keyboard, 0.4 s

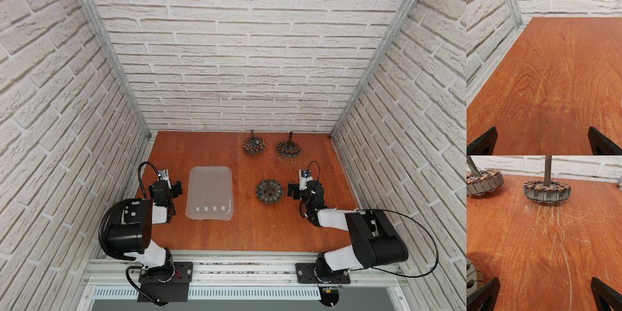R 333 811 487, 2 46 89, 100 -8 2, 92. L -313 825 486, -26 46 85, 97 10 24, 92. Camera 886, 1 78 63, 100 -2 0

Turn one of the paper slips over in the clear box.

L> d18 r16 s10 k8 e1 l2 x17
